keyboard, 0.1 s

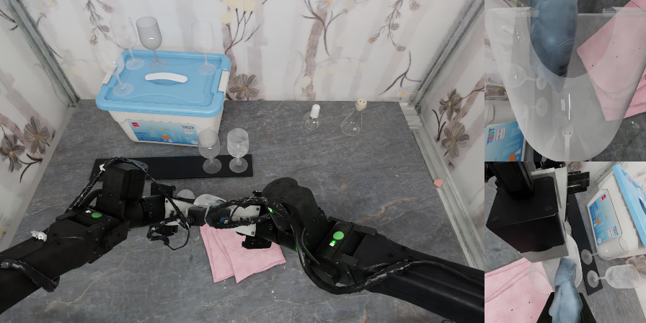R -22 547 272, -67 53 53, 21 -55 81, 21. L -118 602 314, 62 63 47, -5 63 -78, 6. Camera 712, -1 81 58, 100 1 0

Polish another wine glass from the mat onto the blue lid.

R> a1 s2 k7 e6 j6 x21 L> x6
